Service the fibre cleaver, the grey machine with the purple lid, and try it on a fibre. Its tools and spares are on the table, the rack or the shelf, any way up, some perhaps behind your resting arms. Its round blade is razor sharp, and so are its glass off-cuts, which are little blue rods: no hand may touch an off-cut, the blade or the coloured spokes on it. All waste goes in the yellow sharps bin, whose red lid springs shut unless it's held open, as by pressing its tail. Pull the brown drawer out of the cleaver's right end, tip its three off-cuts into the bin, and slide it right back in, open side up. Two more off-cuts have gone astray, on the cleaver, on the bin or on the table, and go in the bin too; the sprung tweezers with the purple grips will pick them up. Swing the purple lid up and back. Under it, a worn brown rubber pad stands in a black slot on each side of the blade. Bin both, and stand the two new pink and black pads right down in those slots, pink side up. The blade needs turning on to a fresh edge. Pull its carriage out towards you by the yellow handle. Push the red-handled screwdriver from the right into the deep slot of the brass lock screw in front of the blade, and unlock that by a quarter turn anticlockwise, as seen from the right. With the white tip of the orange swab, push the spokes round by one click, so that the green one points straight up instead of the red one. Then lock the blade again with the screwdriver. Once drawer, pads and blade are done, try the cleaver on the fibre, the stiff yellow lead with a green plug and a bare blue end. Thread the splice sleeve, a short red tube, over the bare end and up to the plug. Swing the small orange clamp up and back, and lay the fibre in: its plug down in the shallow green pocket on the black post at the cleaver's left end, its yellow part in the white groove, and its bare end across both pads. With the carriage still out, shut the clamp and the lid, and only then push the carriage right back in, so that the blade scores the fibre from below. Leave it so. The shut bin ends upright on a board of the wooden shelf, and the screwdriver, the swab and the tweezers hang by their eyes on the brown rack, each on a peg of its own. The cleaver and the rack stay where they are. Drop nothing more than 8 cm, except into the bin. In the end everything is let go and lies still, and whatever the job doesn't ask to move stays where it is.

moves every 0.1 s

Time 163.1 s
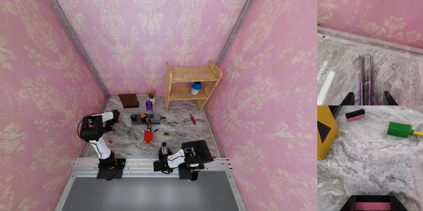C553 R507725304489560579599500514043 L368716343426565483475497597039

R500500500500500500495 L498521498
R500500500500500500505 L498518499
L498517498
L497519495497501500500
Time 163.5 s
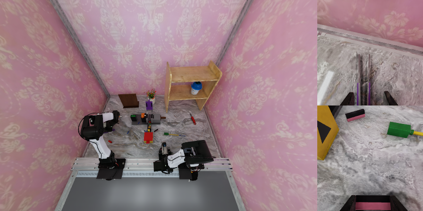C553 R507725304489560579599500514043 L367719344426565483475496597039

L496519493496500500500
L496518493496500500500
L497517493496501500500
L499515494496501500500
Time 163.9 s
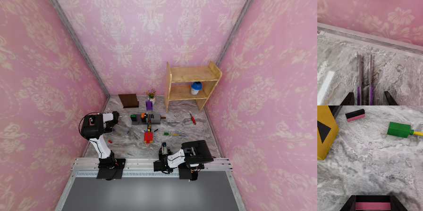C553 R507725304489560579599500514043 L366721343426565482474497597039

L500512495496501500500
L500511496496501500500
L500509496497501500500
L500509496497501500500
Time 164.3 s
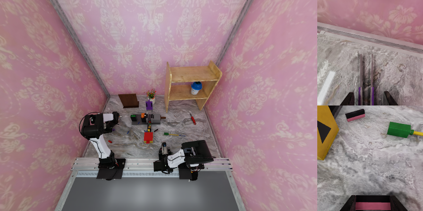C553 R507725304489560579599500514043 L366722342426565482474498597039

L500508497497501500500
L500508496497501500500
L500505497
L500502498
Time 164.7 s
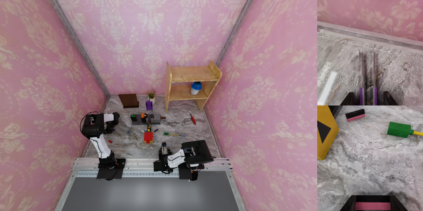C553 R507725304489560579599500514043 L366724342426565480475500597039

hold
hold
hold
hold
L500500499500500500479
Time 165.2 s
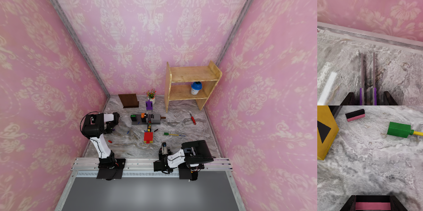C553 R507725304489560579599500514043 L366724342426565481475500597034

L500500499500500500479
L500500500500500500488
hold
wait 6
R500485498498499499500 L500481503501501500500
